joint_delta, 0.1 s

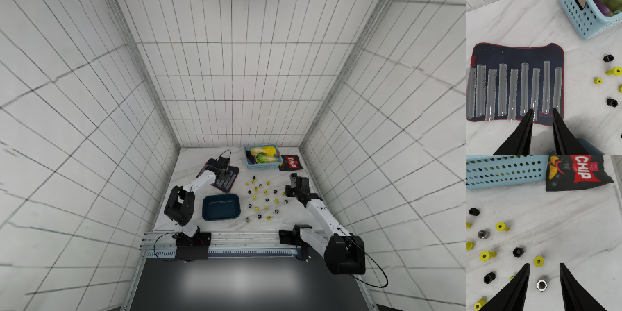R joints 5 59 32 -26 1 1, 275 -308 90, 60 -1 -80, -4 -100 -1, 44. L joints -27 95 68 -32 -4 -3, 375 127 118, 49 -18 -85, -37 -93 -2, 25. Camera -126 69 923, 64 0 -76, -1 -100 0

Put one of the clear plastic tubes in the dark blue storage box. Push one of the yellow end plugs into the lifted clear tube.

R526484524412510513499 L478575587400511495500
